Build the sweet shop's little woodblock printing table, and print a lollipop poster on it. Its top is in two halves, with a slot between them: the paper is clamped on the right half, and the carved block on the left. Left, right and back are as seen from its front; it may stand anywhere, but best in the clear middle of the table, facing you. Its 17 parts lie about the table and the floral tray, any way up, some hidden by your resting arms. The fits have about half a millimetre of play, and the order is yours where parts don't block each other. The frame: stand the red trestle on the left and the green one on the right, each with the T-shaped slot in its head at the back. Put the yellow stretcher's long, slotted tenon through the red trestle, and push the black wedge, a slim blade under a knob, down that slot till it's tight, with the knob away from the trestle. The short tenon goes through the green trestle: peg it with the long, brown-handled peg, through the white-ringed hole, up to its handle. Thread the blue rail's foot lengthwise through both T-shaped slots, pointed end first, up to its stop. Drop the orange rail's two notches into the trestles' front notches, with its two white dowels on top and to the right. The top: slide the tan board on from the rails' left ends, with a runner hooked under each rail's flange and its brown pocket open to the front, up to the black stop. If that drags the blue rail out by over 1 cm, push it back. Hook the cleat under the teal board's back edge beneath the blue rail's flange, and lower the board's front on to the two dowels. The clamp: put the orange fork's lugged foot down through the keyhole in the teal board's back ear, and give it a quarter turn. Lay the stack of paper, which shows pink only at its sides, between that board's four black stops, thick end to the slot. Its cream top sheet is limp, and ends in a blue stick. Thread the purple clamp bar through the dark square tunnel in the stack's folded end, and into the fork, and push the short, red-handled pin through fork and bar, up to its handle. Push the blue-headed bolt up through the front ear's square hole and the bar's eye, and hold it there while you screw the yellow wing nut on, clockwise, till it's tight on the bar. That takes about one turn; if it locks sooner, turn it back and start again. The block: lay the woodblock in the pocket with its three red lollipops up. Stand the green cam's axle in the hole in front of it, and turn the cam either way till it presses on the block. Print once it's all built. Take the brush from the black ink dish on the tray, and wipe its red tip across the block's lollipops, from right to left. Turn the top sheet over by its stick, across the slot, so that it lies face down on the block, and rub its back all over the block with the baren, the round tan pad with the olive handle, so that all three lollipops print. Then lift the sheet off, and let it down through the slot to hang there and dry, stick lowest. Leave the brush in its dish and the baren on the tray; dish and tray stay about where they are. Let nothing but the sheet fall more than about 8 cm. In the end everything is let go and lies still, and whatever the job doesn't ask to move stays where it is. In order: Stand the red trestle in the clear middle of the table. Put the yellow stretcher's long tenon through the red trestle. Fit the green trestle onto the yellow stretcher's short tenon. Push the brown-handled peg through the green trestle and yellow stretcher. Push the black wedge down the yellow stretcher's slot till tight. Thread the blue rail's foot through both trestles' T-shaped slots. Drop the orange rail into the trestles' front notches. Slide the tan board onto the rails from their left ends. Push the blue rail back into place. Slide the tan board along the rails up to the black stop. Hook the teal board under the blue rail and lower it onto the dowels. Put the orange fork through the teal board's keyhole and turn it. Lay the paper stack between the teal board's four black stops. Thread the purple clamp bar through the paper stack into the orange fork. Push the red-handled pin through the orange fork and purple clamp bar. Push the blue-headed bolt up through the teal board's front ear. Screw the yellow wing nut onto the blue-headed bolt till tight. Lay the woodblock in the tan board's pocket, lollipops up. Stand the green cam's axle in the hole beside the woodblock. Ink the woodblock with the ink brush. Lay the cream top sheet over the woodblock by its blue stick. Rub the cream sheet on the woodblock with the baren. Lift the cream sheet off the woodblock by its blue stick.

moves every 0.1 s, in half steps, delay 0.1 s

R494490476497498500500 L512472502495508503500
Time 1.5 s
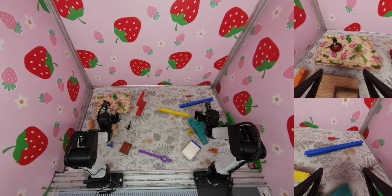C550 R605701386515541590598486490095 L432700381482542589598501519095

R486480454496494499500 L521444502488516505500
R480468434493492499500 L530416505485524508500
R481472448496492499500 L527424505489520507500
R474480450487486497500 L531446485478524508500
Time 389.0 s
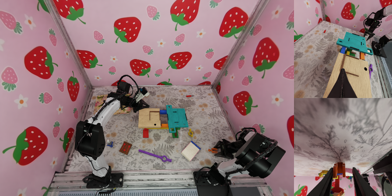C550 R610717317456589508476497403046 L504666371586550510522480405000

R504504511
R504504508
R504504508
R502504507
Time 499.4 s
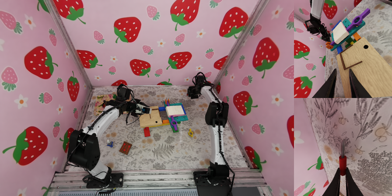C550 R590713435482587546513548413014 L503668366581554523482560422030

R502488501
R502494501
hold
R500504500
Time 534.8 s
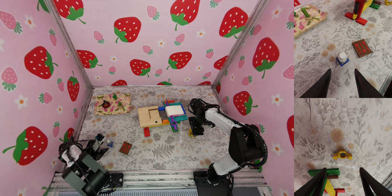C550 R579706349499600501502501400079 L436704323551567554573500432056

hold
hold
R501500496
R501500496
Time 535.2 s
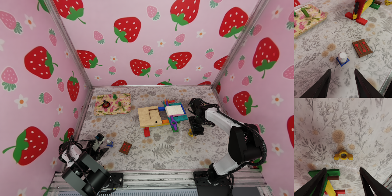C550 R579706349500600502503502400079 L436704323551567554573500432056

R498500496
R500500497
hold
hold
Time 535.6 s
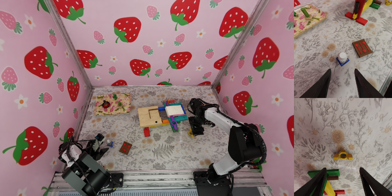C550 R579706349500600501503501400079 L436704323551567554573500432056

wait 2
R500526500 L503508503508498494500
R500552500 L506518508516496487500
R500570500499498502500 L511526512524494481500
R500574500 L509522521531494479500
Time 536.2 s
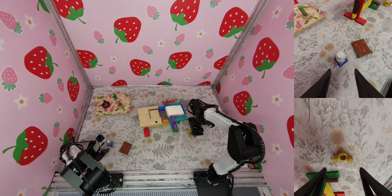C550 R579711348501600498503498400079 L438708322555563555573495432056

R498560506 L505516525537492481500
R498546509507500504500 L502514528540492484500
R498530509507500504500 L500512528538492485500
R499518507 L498510527539492488500
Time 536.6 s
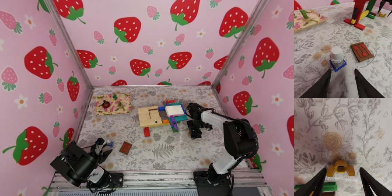C550 R579719348501600498504498400079 L441713323560549562574493434056

R499512504 L493502523532494493500
R500510500 L495498522524494499500
R500510497 L496498520519496503500
R501510496 L497496516514496502500
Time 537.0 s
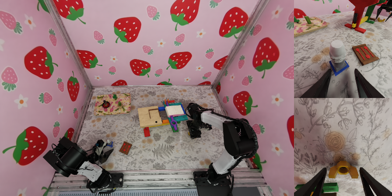C550 R579719349501600500504500400079 L440715325560542568575498434056

R501510496 L500498516510496498484
R500506497 L501502514507496495484
L504500511505496494491
L504502511505496494500
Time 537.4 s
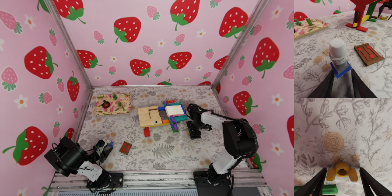C550 R579720349500600500504500400079 L441717327560541568575500434040

L502502513505496494500
L504500511505496494500
L501496508504496495500
L499492507504496495500
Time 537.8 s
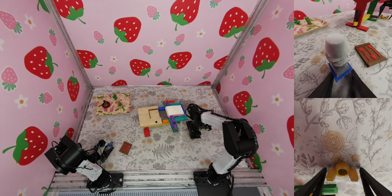C550 R579720349500600500504500400079 L441718327560541569575500434040

L500490506505496494500
L500490506505496494500
L502490504505496494500
L502492504504498495500
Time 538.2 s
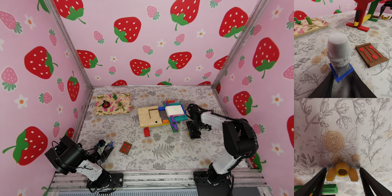C550 R579720349500600500504500400079 L441718328559540570576500435040

L500494503
L499496502
hold
hold
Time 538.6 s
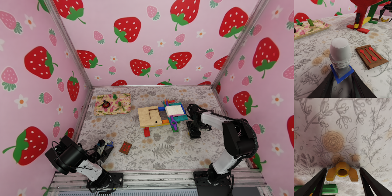C550 R579720349500600500504500400079 L441717328560538571576500436040

hold
hold
R500500500498500499460 L500500500500500500460
R500500500498500499460 L500500500500500500460
R500500500498500499460 L500500500500500500480
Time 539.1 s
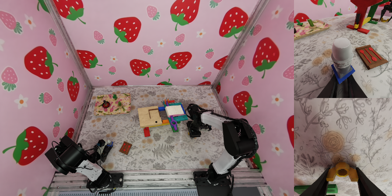C550 R579720349500600500504500400057 L441717328560538571576500436020

R500498500500500500460 L500500500500500500480
R500498500500500500460 L500500500500500500480
R500498500498500499460
R500482500 L500486500
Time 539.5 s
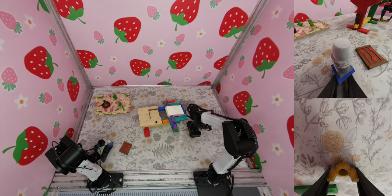C550 R579720349500600500504500400057 L441717328560538571576500436020

R500462500 L500470500
R500446503 L499456502
R498436506 L500450500
R499448504 L503466497
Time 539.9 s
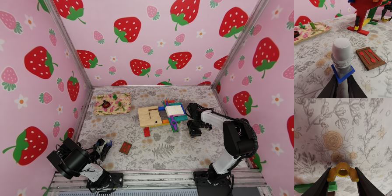C550 R579716348500600497504497400057 L440712329558539571576503436020

R499462502507500501490 L507482495495500493490
R500476500 L507494495495500493490
R500482503 L504496498
R499484504
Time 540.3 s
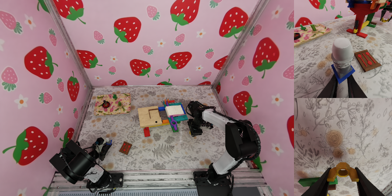C550 R579713348500600497504497400057 L441710328560538571576500436020

R499484504507500501490
R499486504
R500492503
hold
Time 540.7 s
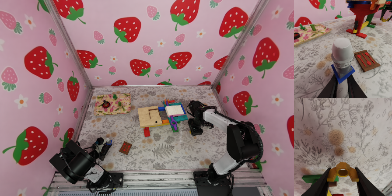C550 R579711349500600500504500400057 L441710328560538570576499436020

hold
hold
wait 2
R513486500504510501490 L500502503485504496490
R526470501509518505490 L502502504471506488490
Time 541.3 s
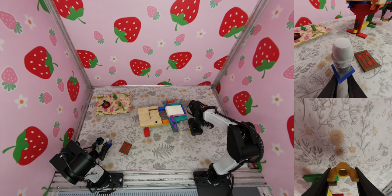C550 R579711349500600501504501400057 L441709329560538570576499435020

R534458500513524506490 L502504504458508485490
R537454497515526507490 L504510501447506482490
R529450475509508505490 L509516495440506481490
R525446455503492503490 L509520492436504483490
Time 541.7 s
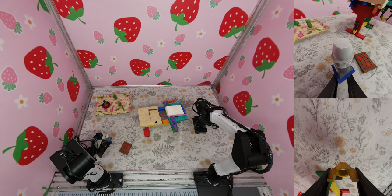C550 R585703349498599511493510401057 L441708332566546559572483433020

R514464459499488502490 L507518488451502487490
R506470458496472499490 L506518487450500492490
R501474459494460498490 L507518488447502492490
R499468460495450496490 L506516492440504494490
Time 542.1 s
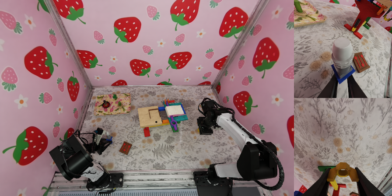C550 R587696343498599511502511401057 L442708332570553547569464437020

R497462466498444496490 L504518493439502495490
R493464474500442497490 L505518488436500498490
R493464484501440496490 L506518487433500501490
R492464488503440497490 L504518485434500504490
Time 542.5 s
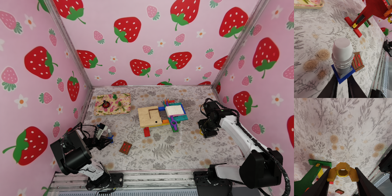C550 R588691338499600510527510404057 L443709334573562530567447447020

R491464492503438497490 L503518487434500507490
R487464494503438497490 L503518484434498513490
R485466496503438497490 L501516483435498516490
R486468498505438497490 L499516483435498518490
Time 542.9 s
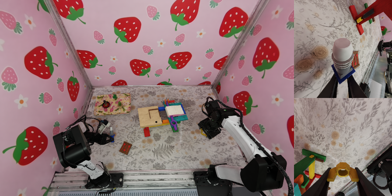C550 R587687336499600509552508415057 L445709335570570511568437462020

R486468498505438497490 L497516485435496521490
R486468501505438497490 L497516485437496525490
R485468506505438497490 L499516483439496529490
R485470506505438497490 L496514483442496532490
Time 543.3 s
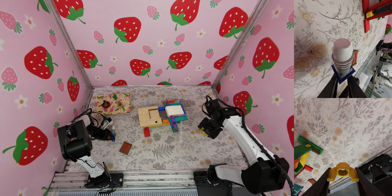C550 R586683334498600509574507433057 L446710336564577491574436479020

R484470507505438497490 L493514484442496535490
R484472507505438497490 L492514485444496539490
R484472510505438497490 L492514485447496541490
R484474510505438497490 L490522484455498538490
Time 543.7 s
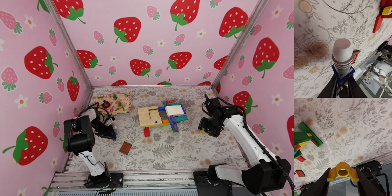C550 R585679334498599510590506456057 L447710338552581474583445493020

R483474511505438497490 L487528481463498532490
R481476513504438495490 L483538480474498522490
R481478513504438495490 L483542483481498516490
R481480516504438495490 L483538486488500511490
